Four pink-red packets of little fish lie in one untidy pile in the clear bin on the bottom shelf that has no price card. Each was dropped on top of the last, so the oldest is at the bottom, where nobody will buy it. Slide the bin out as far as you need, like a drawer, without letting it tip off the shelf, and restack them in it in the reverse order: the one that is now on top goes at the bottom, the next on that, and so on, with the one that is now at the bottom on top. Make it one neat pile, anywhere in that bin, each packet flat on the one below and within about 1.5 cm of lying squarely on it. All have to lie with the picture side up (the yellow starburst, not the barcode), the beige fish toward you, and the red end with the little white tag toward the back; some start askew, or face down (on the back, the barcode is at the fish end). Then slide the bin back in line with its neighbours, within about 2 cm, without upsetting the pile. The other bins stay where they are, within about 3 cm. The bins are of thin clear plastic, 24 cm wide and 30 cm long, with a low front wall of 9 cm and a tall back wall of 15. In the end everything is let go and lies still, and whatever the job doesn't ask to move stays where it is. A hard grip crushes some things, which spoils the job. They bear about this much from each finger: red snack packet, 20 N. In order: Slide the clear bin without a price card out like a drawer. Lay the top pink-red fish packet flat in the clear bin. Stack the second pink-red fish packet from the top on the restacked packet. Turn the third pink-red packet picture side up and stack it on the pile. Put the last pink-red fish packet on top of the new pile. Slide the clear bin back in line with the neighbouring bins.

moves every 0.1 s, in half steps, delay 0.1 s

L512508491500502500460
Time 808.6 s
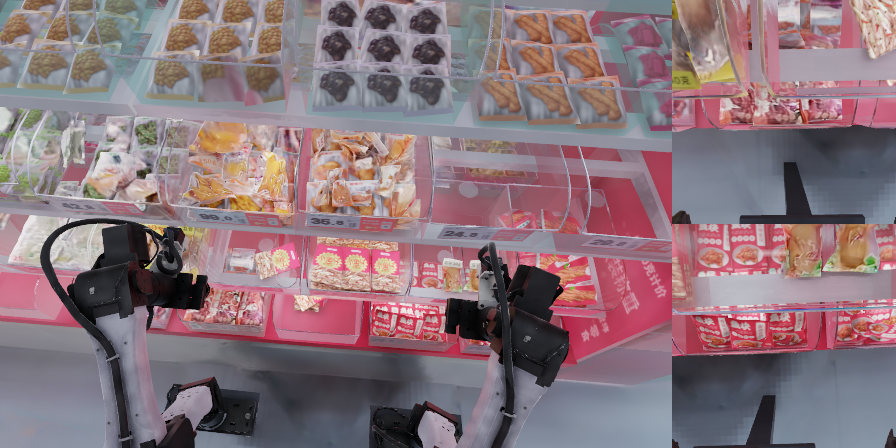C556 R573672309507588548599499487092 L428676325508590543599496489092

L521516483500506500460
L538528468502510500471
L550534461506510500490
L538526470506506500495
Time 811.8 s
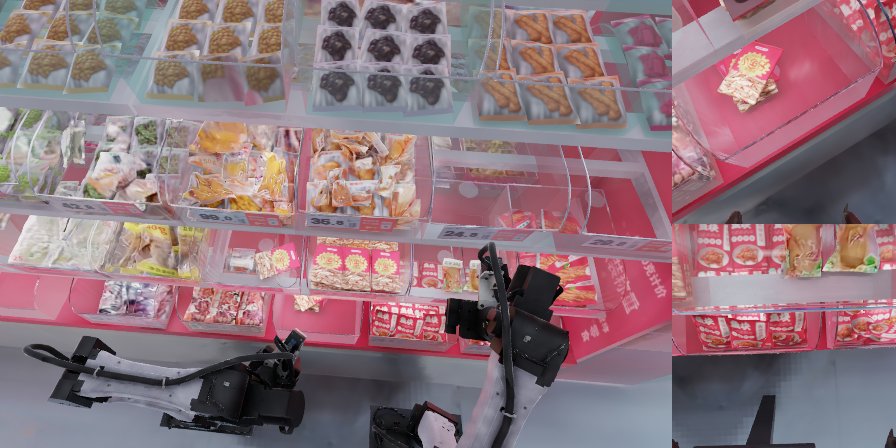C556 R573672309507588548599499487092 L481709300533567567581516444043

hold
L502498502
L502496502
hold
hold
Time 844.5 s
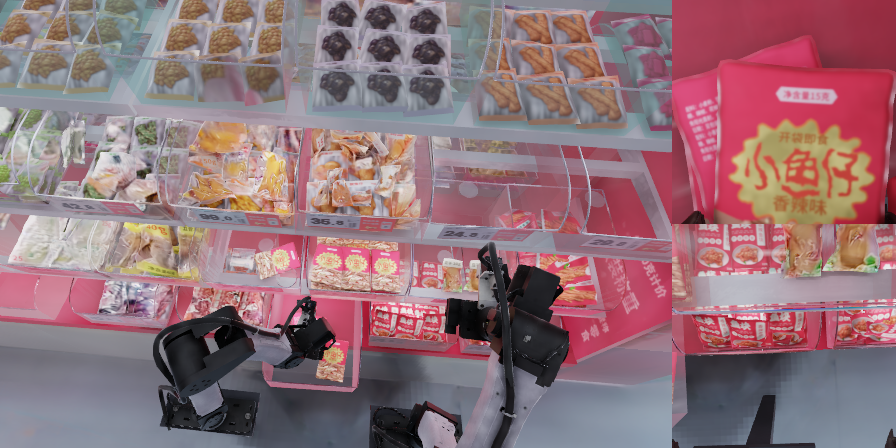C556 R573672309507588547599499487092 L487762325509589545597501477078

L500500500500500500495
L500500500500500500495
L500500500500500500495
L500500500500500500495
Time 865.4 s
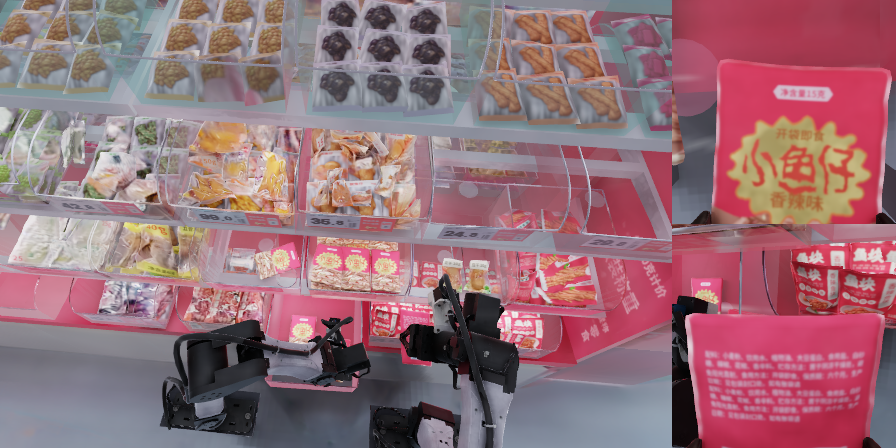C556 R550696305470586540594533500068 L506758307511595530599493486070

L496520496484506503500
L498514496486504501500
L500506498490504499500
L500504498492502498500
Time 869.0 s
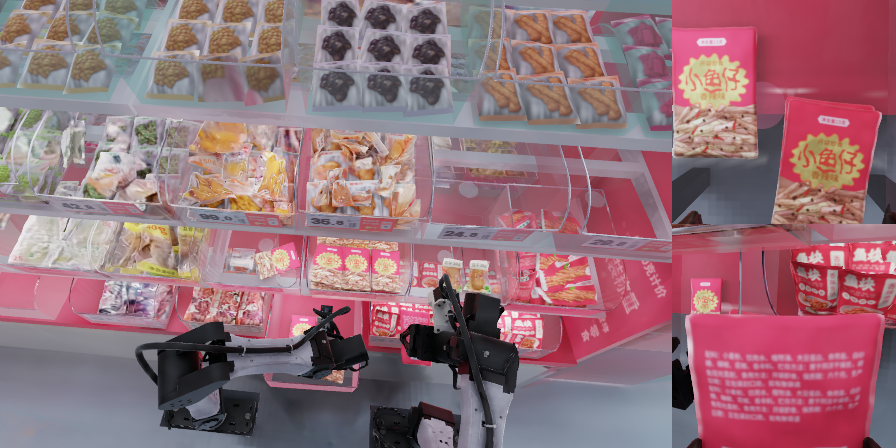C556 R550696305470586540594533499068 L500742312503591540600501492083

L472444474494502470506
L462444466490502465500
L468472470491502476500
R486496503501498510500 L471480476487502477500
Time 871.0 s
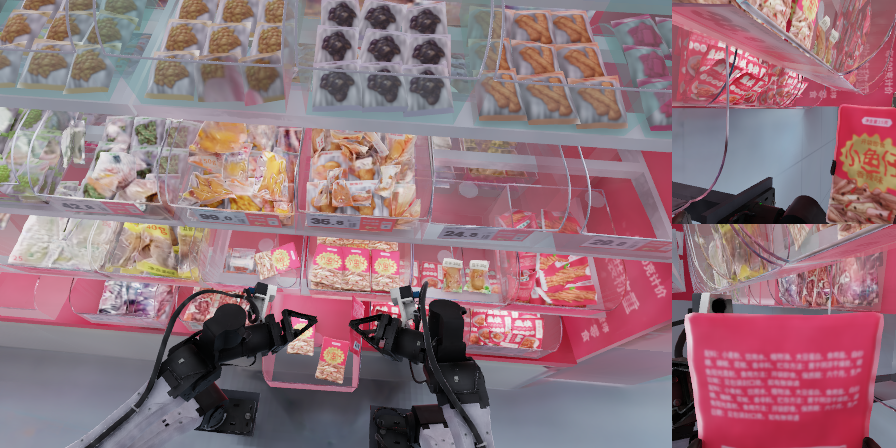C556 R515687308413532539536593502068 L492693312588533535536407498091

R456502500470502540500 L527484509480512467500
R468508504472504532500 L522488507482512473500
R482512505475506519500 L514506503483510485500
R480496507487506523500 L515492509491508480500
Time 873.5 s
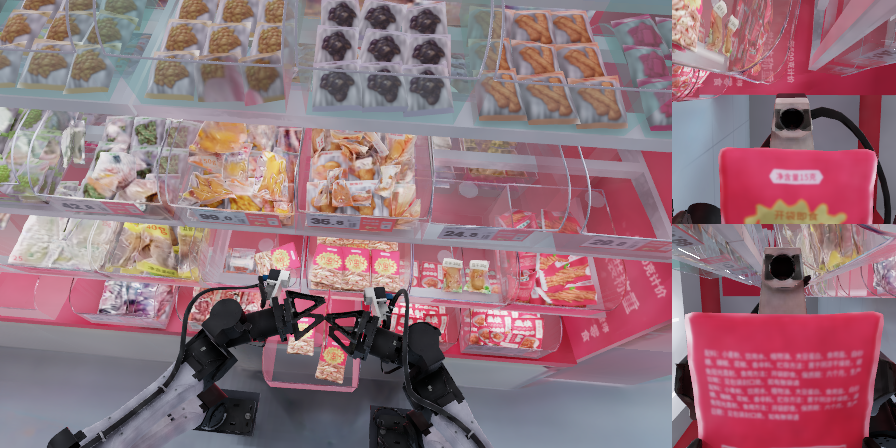C556 R501680308406501535501600500068 L500681315596500526500400500091

R494498500 L510494495506496500500
R498498502 L506494498504496500500
L504494500
L504494500
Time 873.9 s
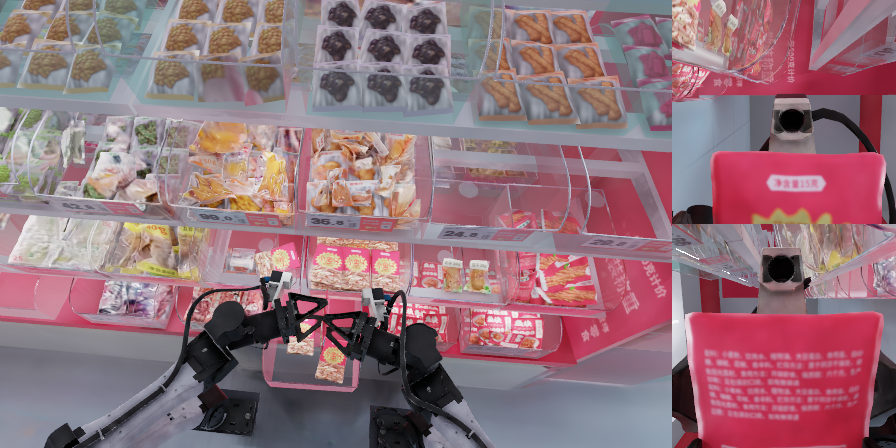C556 R500681308407501536501600499068 L501681315596500527500400500091

L504496500
L504494498
L502496500
L500494500
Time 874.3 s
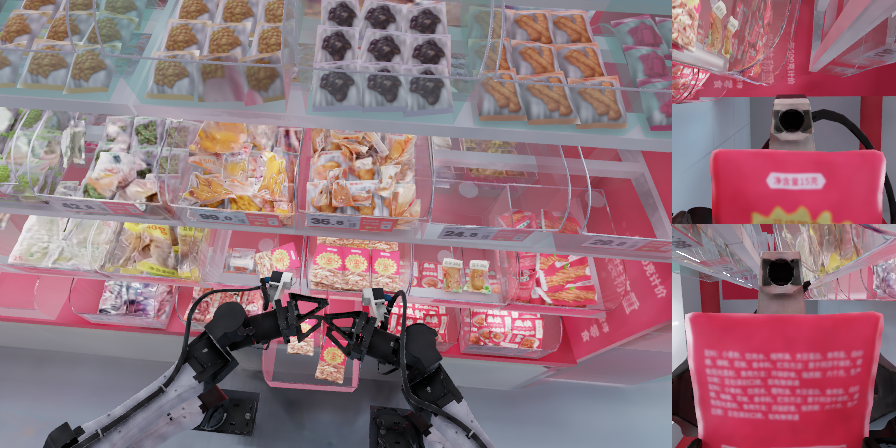C556 R500681308407501537501600499068 L501681314596500528501400499091

L500496500
L500496500
hold
L500496500
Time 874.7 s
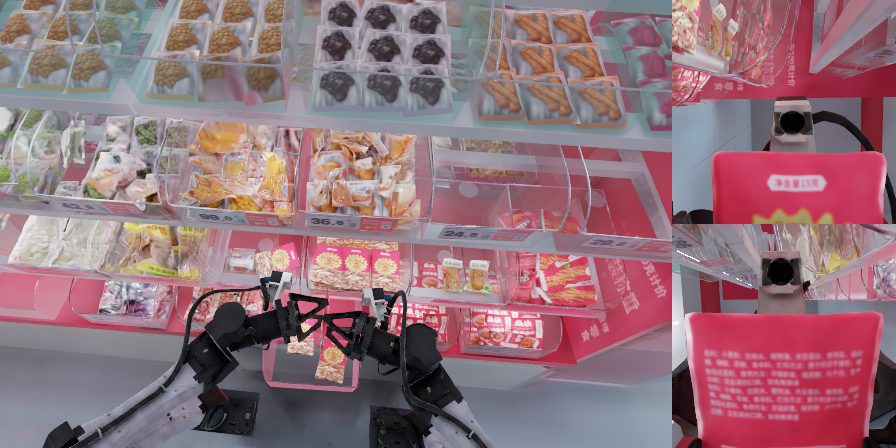C556 R500680308407501537501600500068 L501681315596500528501400499091

hold
L500496498
L500496500502500498495
L500496500500500498495
L500500500500500500495
L500502500500500500495
L500502500500500500495
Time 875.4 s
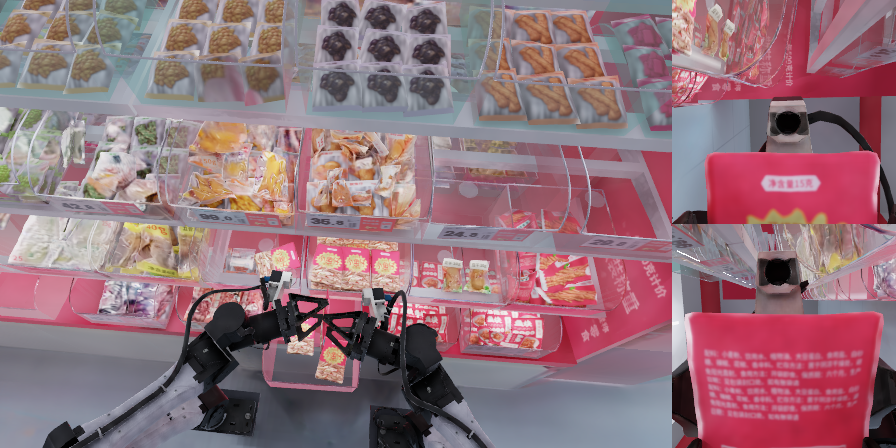C556 R500680308407501537501600500068 L501680315596499528500400498085

L500502500498500500495
L500502500498500500495
L500502500500500500495
L500502500500500500495
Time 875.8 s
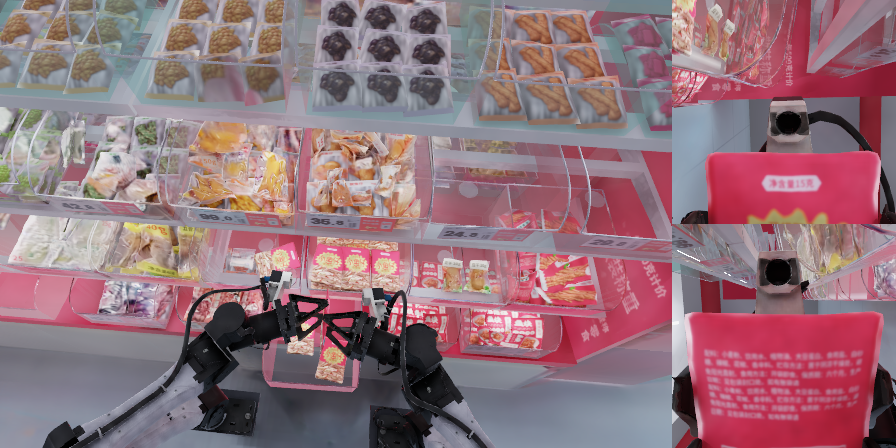C556 R500680308407501537501600500068 L501680315596499528500400498078

L500502500500500500495
L500502500498500500495
L500502498500500500495
L500500500500500500495
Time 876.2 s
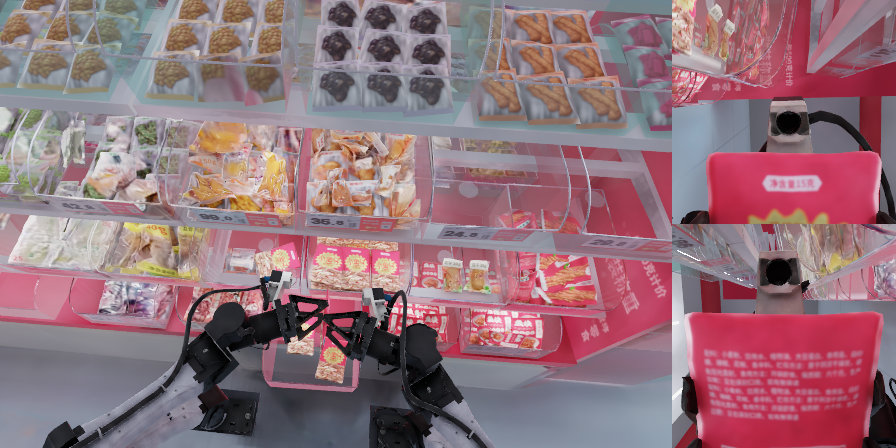C556 R500680308407501537501600500068 L501680315596499528500400498071

L500502500498500500495
L500502500498500500495
L500502500500500500495
hold
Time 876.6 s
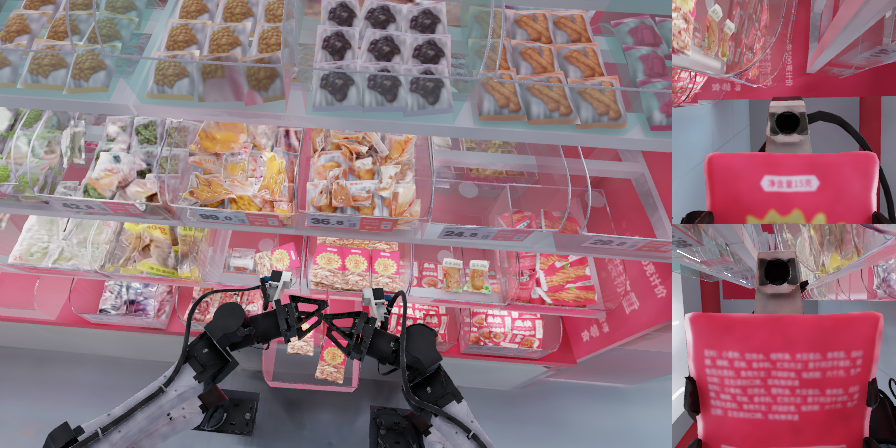C556 R500680308407501537501600500068 L501680315596499528500400498068

hold
L500502500500500500508
hold
hold
hold
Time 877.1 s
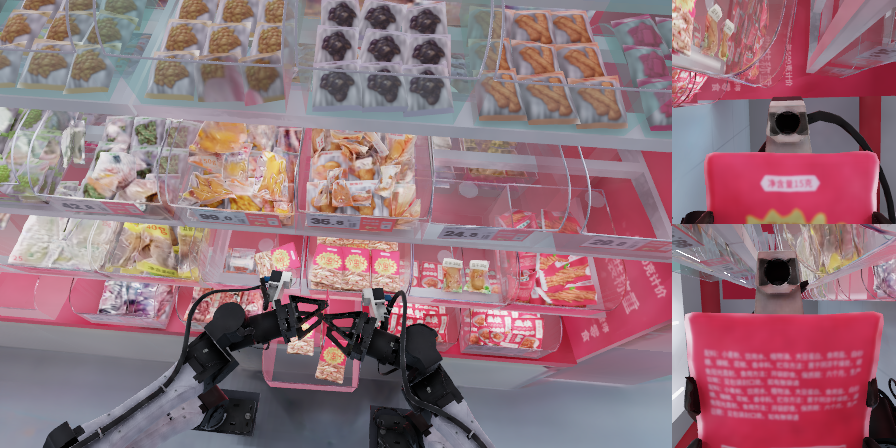C556 R500680308407501537501600500068 L501680315596499528500400498068

R500498500500500500524
R500498500500500500524
R500498500500500500513
hold
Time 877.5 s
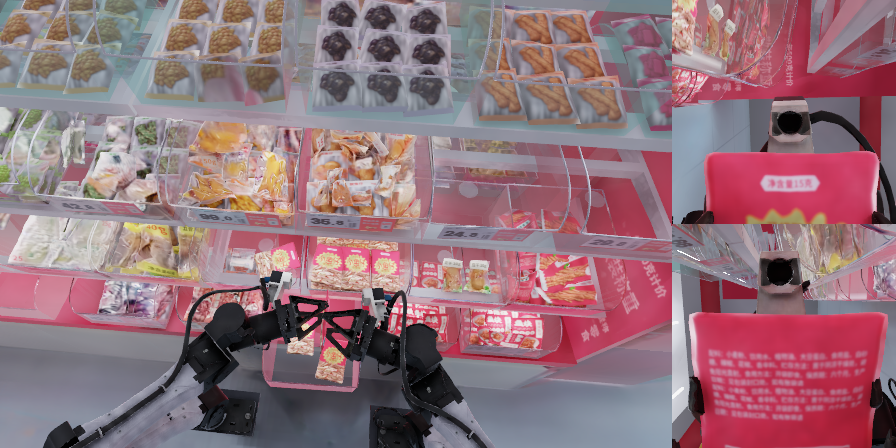C556 R500680308407501537501600500091 L501681315596499528500400498068

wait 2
R516490495504500502500 L480486495504500498500
R533480488510500503500 L461474490510500493500
R549466487518504501500 L467490492514502507500
R557458485524504497500 L482510493517504523500
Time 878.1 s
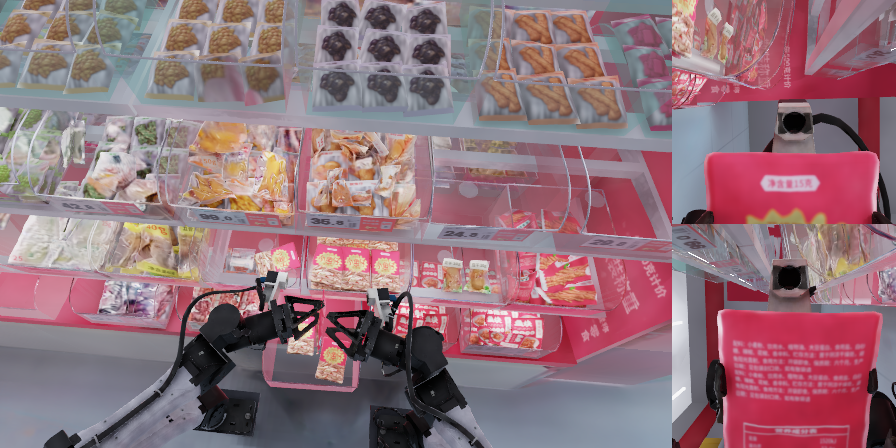C556 R503678307408498539499600504091 L498679314596498530499400496068

R562456492523510481500 L502538496516504537500
R566446498524516471500 L512532499520504541500
R566450498522518463500 L516534505522502543500
R566462500518518459500 L518538507523502545500
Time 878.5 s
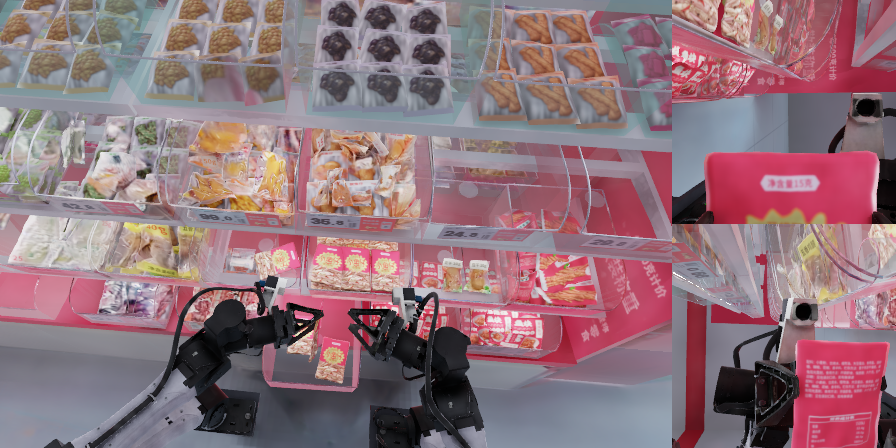C556 R515675308414508550511599503091 L498690312594519526521402497068

R568470498514518459500 L517540509525500547500
R570472504514516457500 L515538511525500547500
R564476500512514459500 L513538513525500547500
R556476497512510461500 L511540515523498549500
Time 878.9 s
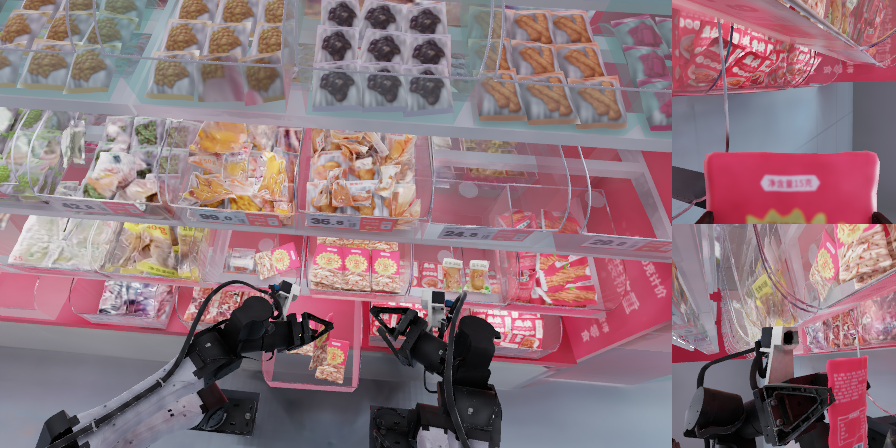C556 R527674308426529561529595490091 L501702311586545524548412492068

R534476498516502473500 L509542514523498549500
R516476505521494481500 L509540516523498547500
R502482504516492491500 L507540516523498547500
R500486502510494497500 L507542516521498549500
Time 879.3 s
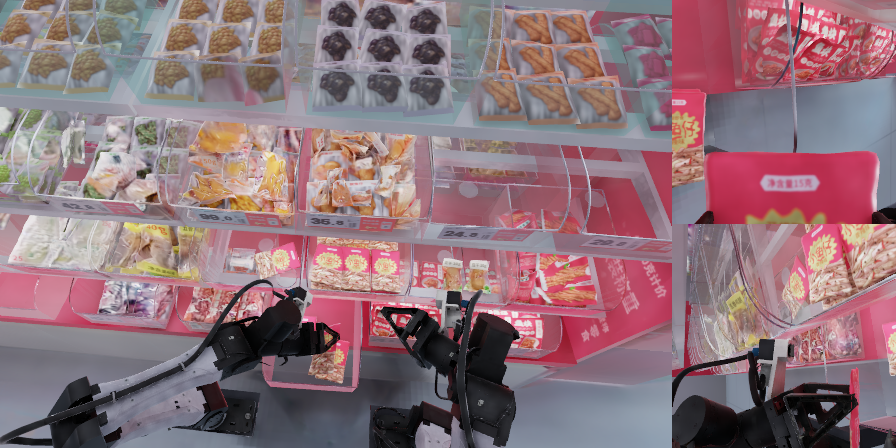C556 R533673307433537564542590491091 L502714309570567524571431487068

R500486502506496500500 L507542516521500549500
R500486502 L509542518521500547500
R500488502 L509542516521500547500
R500494500 L507542514519500547500
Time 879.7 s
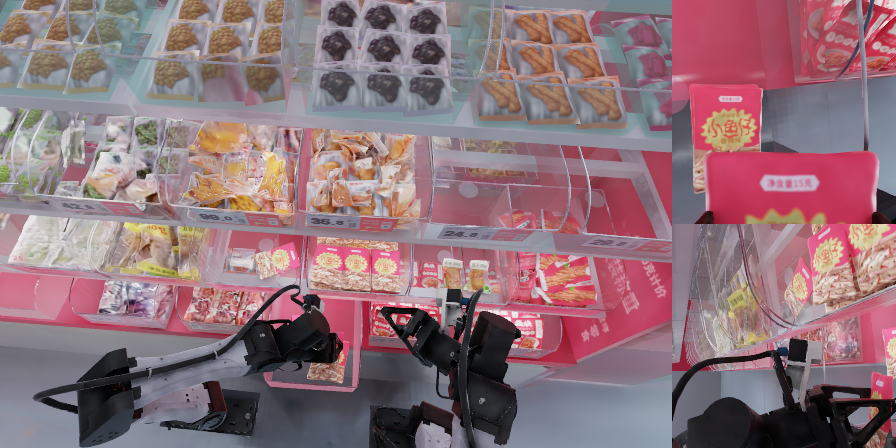C556 R533672307433536564544590495091 L503725308548583527587455482068

L505520516516498531500
L507516516516498527500
L507514514513498525500
L509520512512498527500
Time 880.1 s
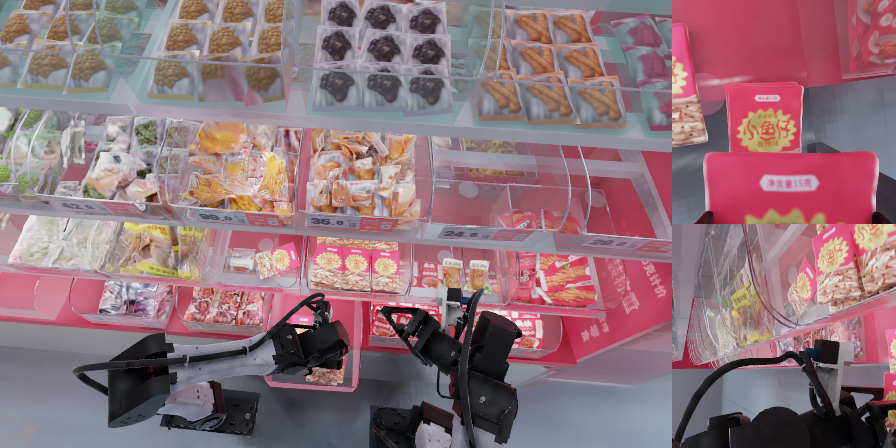C556 R533671307432535564543590496091 L503732308530590530594475478068

L505510512511498519500
L507504512511498515500
L507502510509496514500
L507506510507496514500
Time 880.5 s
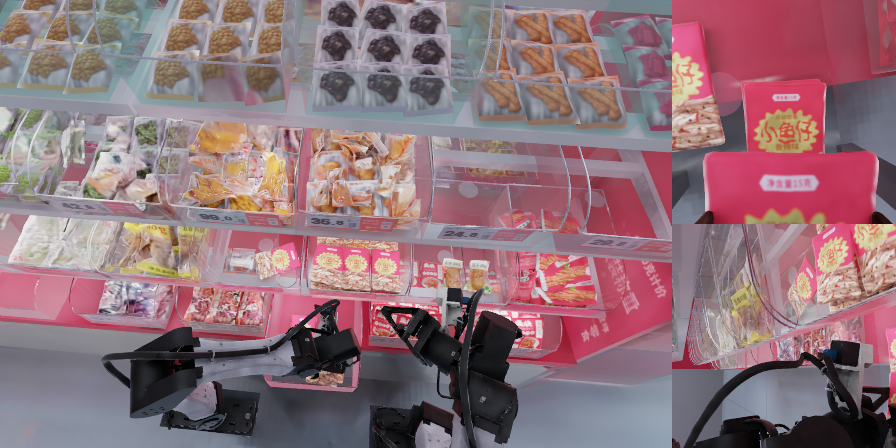C556 R533671307432535564543590496091 L503736308519593533596489476068

L504506508507496514500
L504504508507496514500
L506504508507496514500
L507502510507496510500
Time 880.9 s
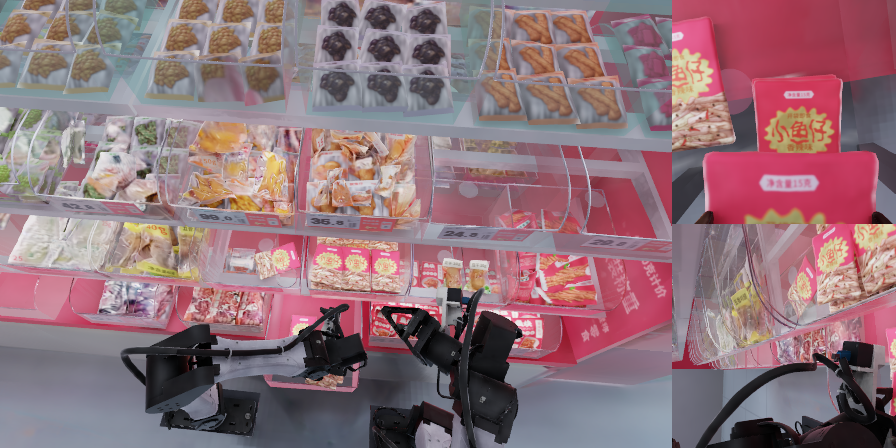C556 R533671307432535564543590496091 L503739308511594534597498476068

L507496510506496506500
L507492510506496502500
L508490508
L506490508
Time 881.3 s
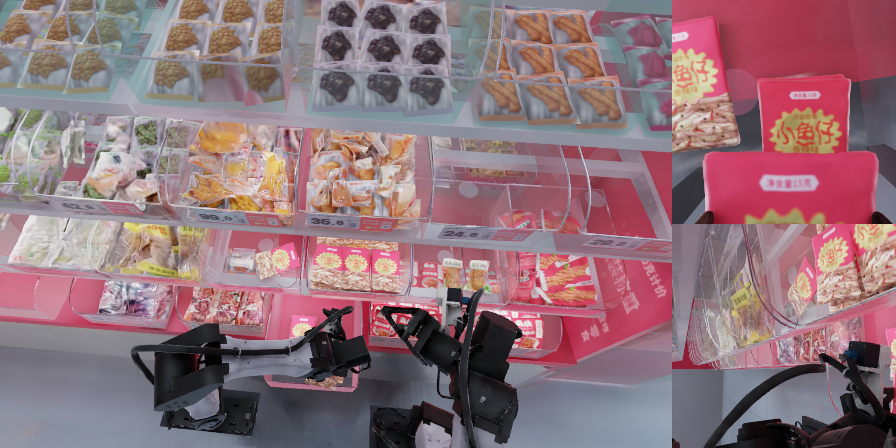C556 R533671307432535564543590496091 L503740308507594535597501476068

L506490508
L506490508
L506492508
L502496504
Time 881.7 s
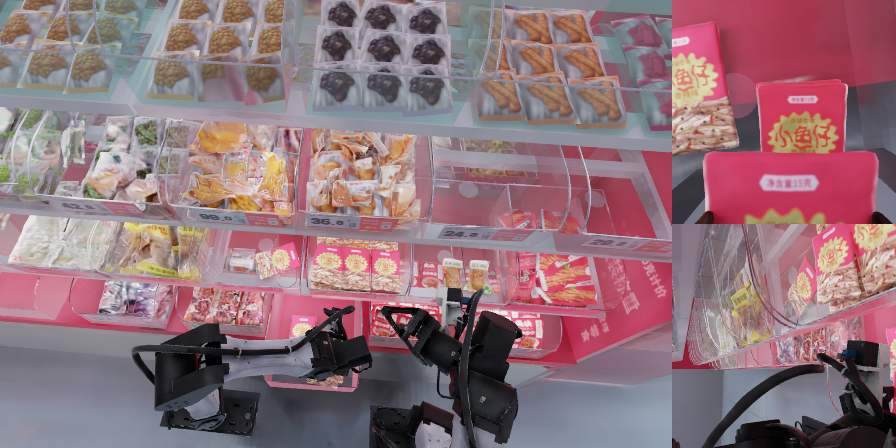C556 R533671307432535564543590496091 L503739309507593536597501477068

hold
hold
hold
hold
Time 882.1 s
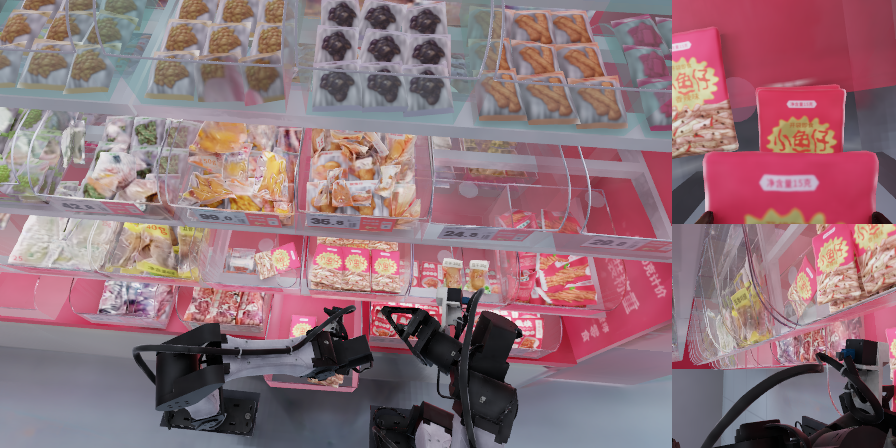C556 R533671307432535564543590496091 L504739309507593537597501478068

L491510513494500498500
L481520525488500497500
L496542534487500489500
L506560536489502481500
L507558520491506486500
L492564500490508497500
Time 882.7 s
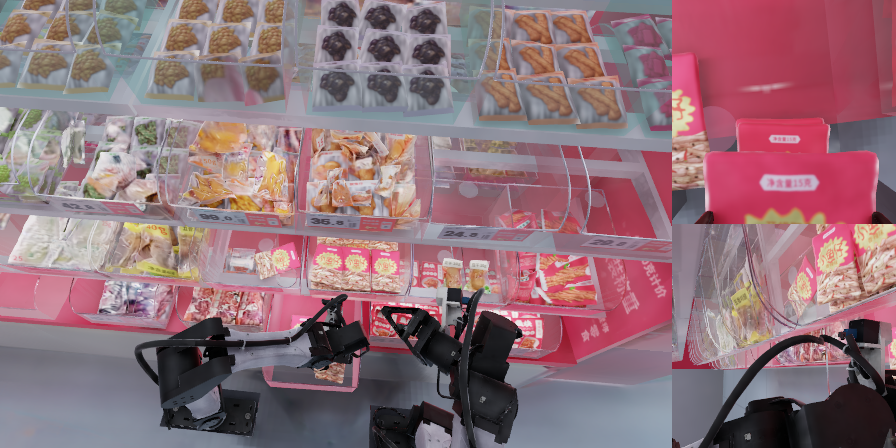C556 R533671307432535564543590496091 L507743316517592536598490481068

L490562493492506500500
L488560493492506502500
L486554493494504502500
L486538495494504502500
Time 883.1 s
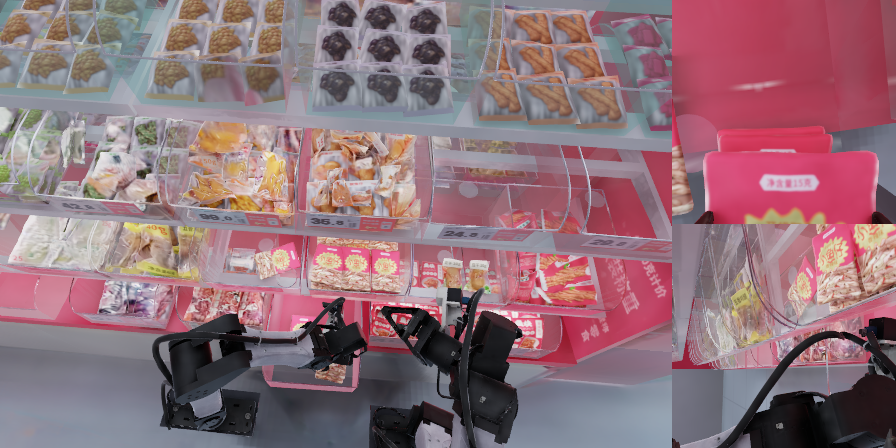C556 R533671307432535564543590496091 L509751316520592535597487479068

L484532495494504502500
L488530497
L488532497
L486534497496504502500
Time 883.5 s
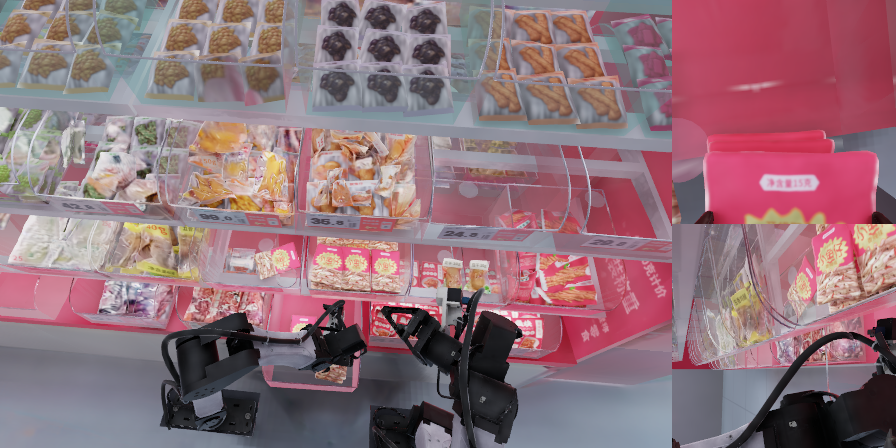C556 R533671307432535564543590496091 L509754316521591535597486479068

L486534497
L484534497
L484528495
L484520495
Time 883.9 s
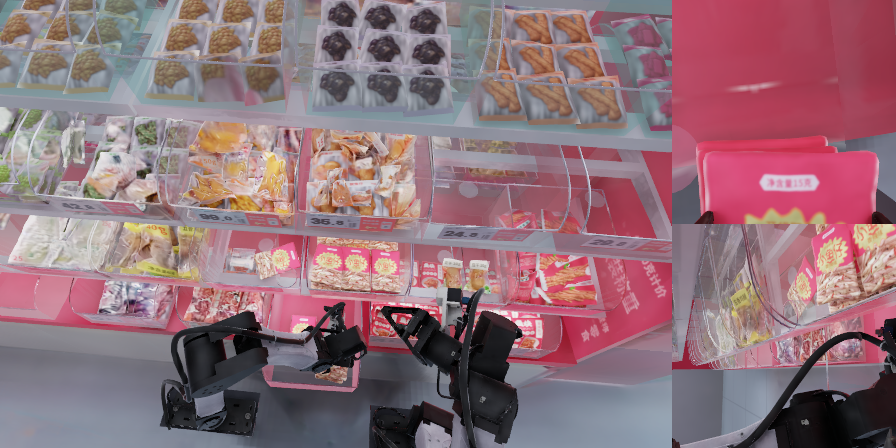C556 R533671307432536564543590496091 L510757316521591535597486479068

L484514497
L484514497
L484514497
L484514497
L486512497
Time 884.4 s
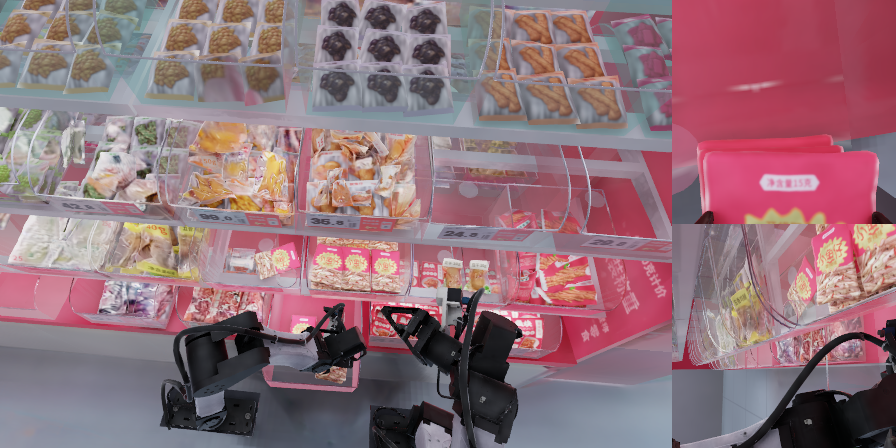C556 R533671307432536564543590496091 L509758316521592534597486478068

L492506498
L498504498
hold
L500500500500498498514
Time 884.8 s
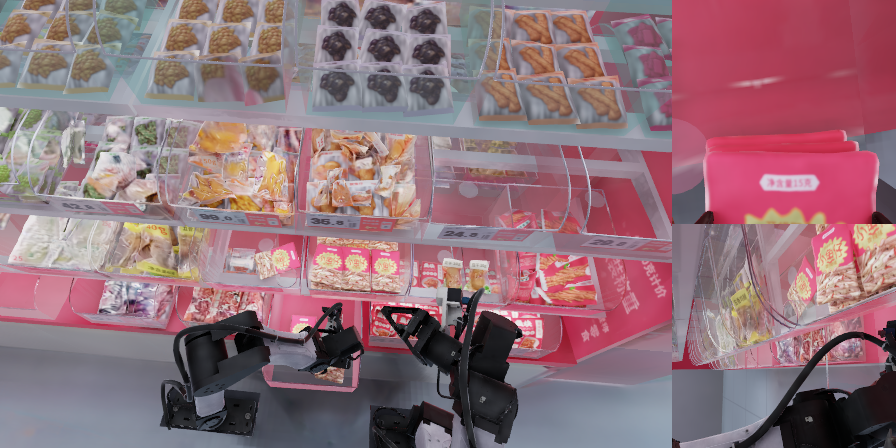C556 R533671307432536564543590496091 L508759316520592533596487477068

L498500500500498498513
L498500500500498498507
hold
hold
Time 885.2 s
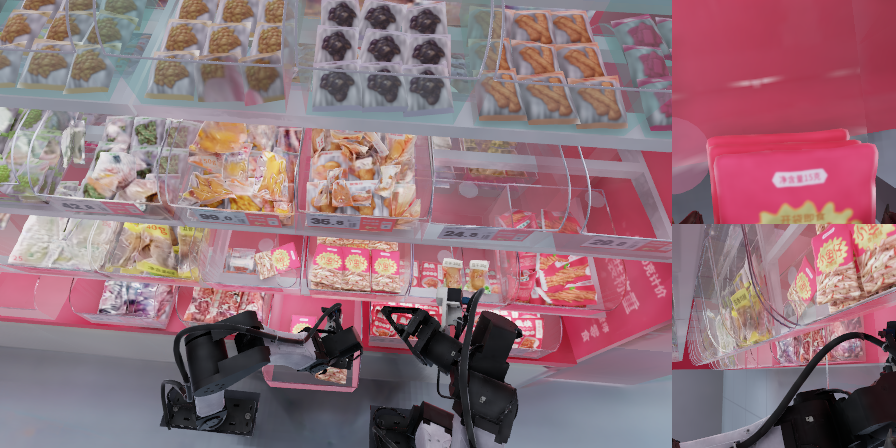C556 R533671307432536564543590496091 L507760316521592533596486477080

hold
L506486504502500496500
L512474505502500494500
L512458507504498492500
L514440507505498490500
L490432503512494495500
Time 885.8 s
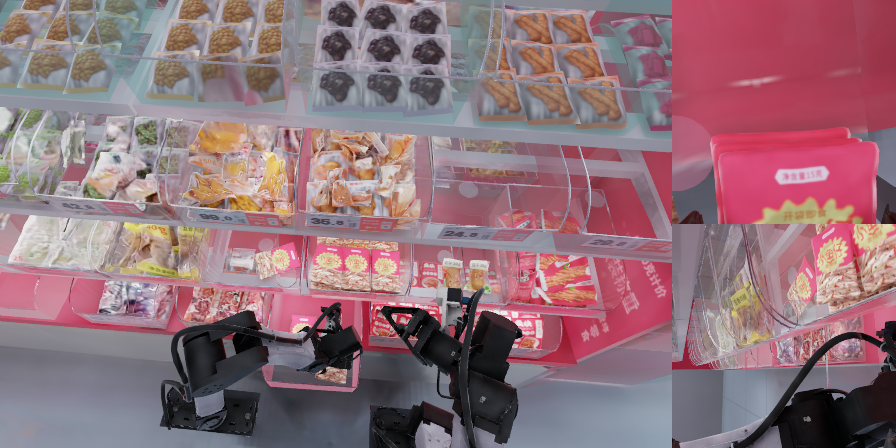C556 R533671307432536564543590496091 L507758316521592533596486478080

L466432498518488503500
L472448500518488503500
L464460496520486505500
L458466492521486509500
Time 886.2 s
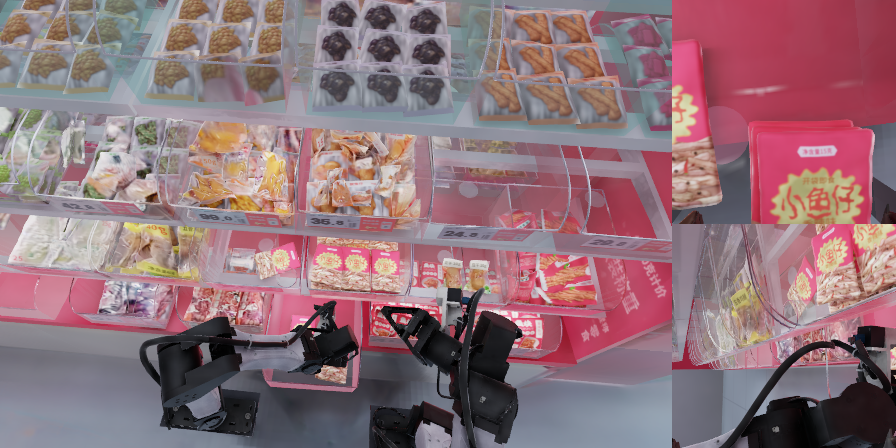C556 R533671307432536564543590496091 L503750315518591538597489481080

L452464493521484509500
L464462498520486505500
L478470501516490501500
L480474501514492501500
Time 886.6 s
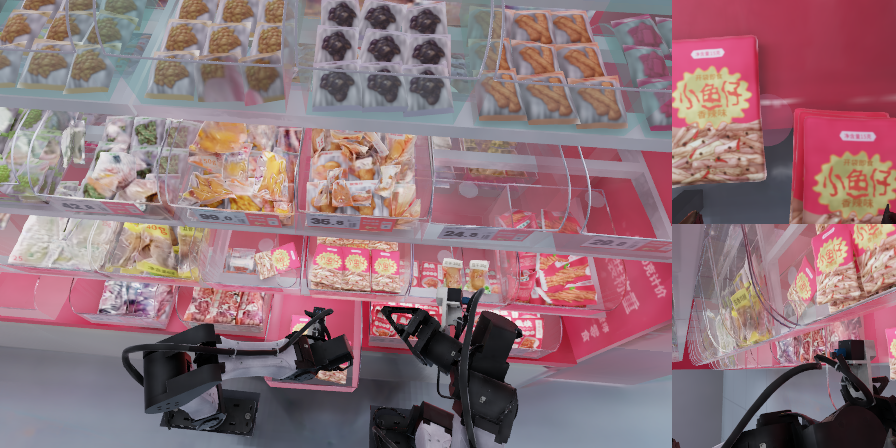C556 R533671307432536564543590496091 L496747314511589545599495486080

L480478499514492503500
L480478497512494505500
L482478497512494503500
L484478497512494501500
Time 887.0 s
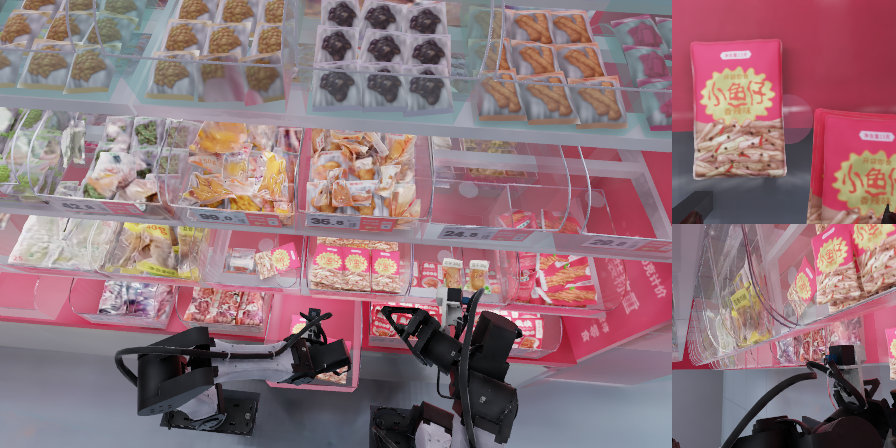C556 R533671307432536564543590496091 L492745313506588548599499489080

L484478497512494501500
L484480497512496503500
L488482499510496501500
L494484500508498500500
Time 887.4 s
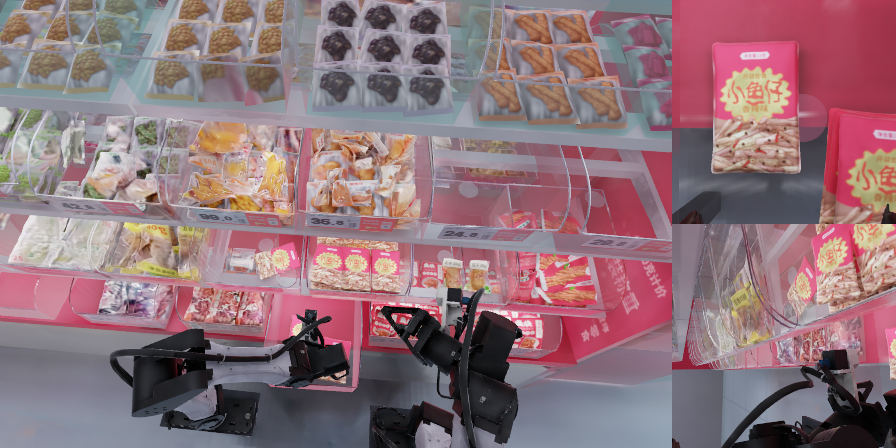C556 R533671307432536564543590496091 L490744313503586550600501491080

L496486502508498498500
L498488500506500500500
L496488500506500500500
L498488500506500500500
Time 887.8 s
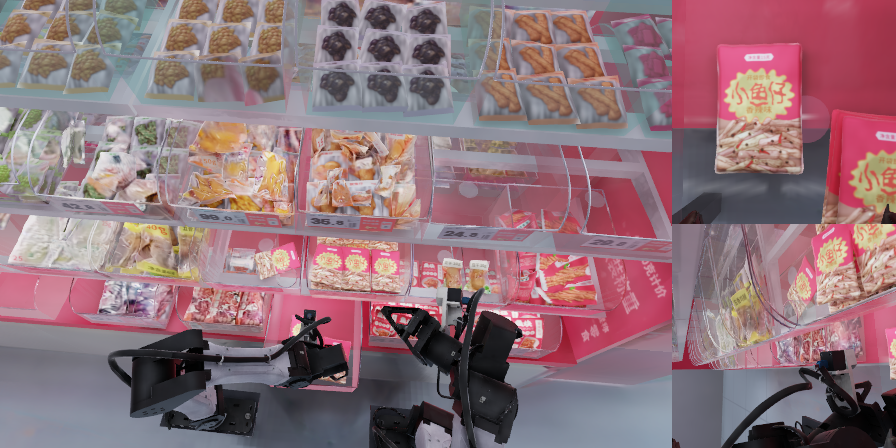C556 R533671307432536564543590496091 L489743313503586551600501491080

L500490500
L500494500
hold
hold
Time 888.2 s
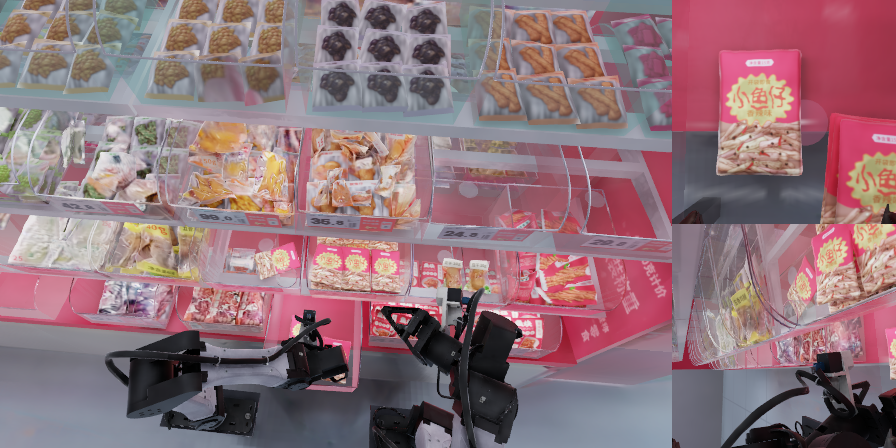C556 R533671307432536564543590496091 L489742313504585553600501492080

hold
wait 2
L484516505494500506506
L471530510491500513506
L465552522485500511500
